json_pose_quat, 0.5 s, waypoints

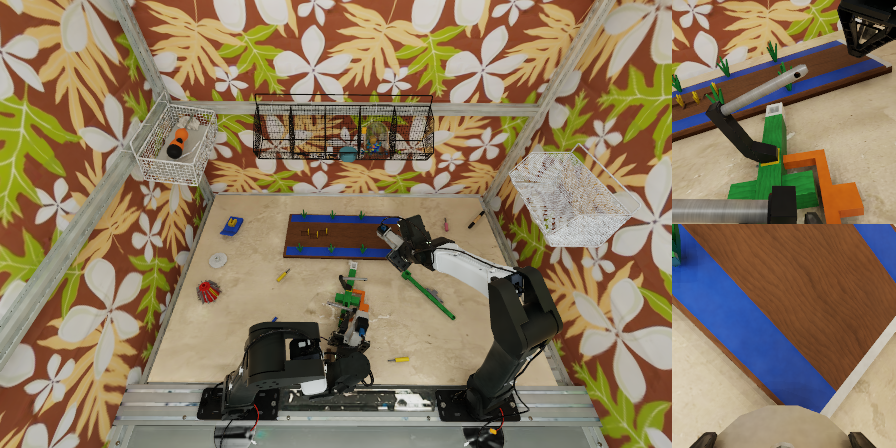R 419 -143 80, 55 12 -83, 66 -67 34, 60. L 210 13 70, 98 -16 -12, -18 -95 -26, 24. Camera -109 64 874, 63 0 -78, 0 -100 1
{"right": {"position": [0.419, -0.143, 0.080], "rotation": [0.062, 0.868, 0.399, 0.288], "gripper": 0.060}, "left": {"position": [0.210, 0.013, 0.070], "rotation": [0.034, -0.732, 0.155, -0.663], "gripper": 0.024}}

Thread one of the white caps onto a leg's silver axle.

{"right": {"position": [0.359, -0.113, 0.100], "rotation": [0.152, 0.816, 0.522, 0.194], "gripper": 0.056}, "left": {"position": [0.212, 0.013, 0.063], "rotation": [0.036, -0.733, 0.168, -0.658], "gripper": 0.011}}
